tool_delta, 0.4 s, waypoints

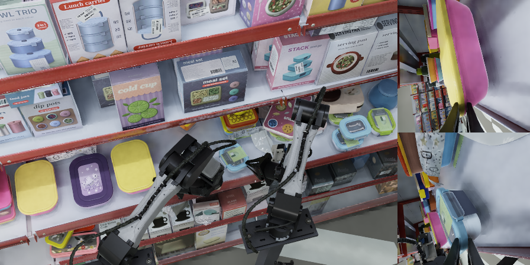R 174 1506 792, -69 52 51, 39 85 -35, 12. L -139 1489 721, -87 38 31, 36 93 -11, 11. Camera 1562, 0 85 52, 100 0 0

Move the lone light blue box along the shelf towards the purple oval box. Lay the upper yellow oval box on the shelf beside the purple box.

R502499500500501499488 L499500500500500500489
